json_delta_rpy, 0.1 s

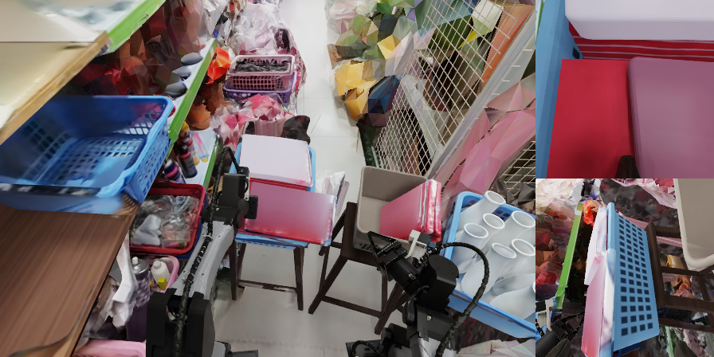R 243 -214 920, 91 34 -23, -11 -35 -93, 70. L 418 136 911, 69 -15 -71, -22 -98 0, 0. Camera -78 78 1603, 65 -2 -76, -7 -100 -3

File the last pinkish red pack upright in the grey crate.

{"right": {"position": {"x": 0.0, "y": 17.7, "z": -3.1}, "rotation": {"roll": 4.0, "pitch": -1.9, "yaw": 2.1}, "grip": 0.79}}
